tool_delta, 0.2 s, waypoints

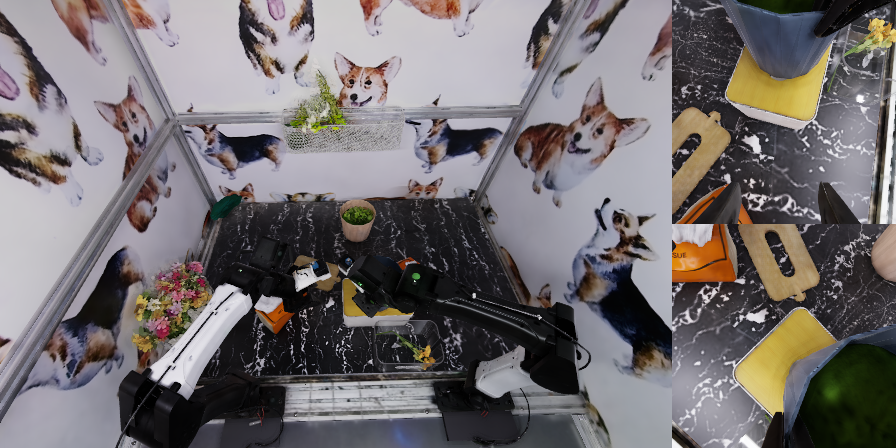R 64 689 341, -28 85 45, 69 -15 71, 5. L -66 695 340, 64 75 18, 27 -1 -96, 50. Camera 896, -1 77 64, 100 1 0

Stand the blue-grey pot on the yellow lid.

R501500500500500500530 L500500500500500500500
